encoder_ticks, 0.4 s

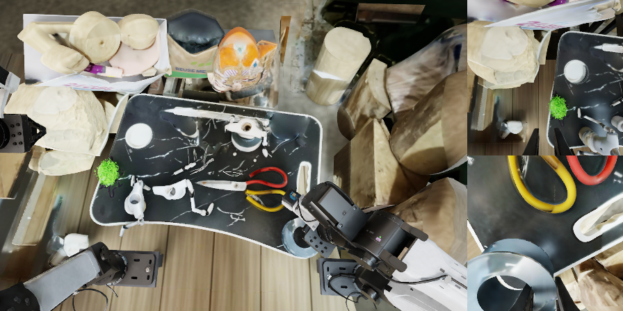R joints 48 57 33 -53 -1 -3, 118 -173 58, 13 18 -97, 78 -62 -1, 23. L joints 29 76 82 -72 14 26, 271 416 238, 45 -1 -89, 0 -100 1, 17. Camera 68 -5 712, 32 4 -95, 4 -100 -3
2596,2699,2428,1443,2034,2011,23,2382,2910,2978,1224,2203,2348,17

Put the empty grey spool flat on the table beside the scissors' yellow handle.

2618,2707,2370,1493,2050,2051,7,2382,2910,2978,1224,2203,2348,17
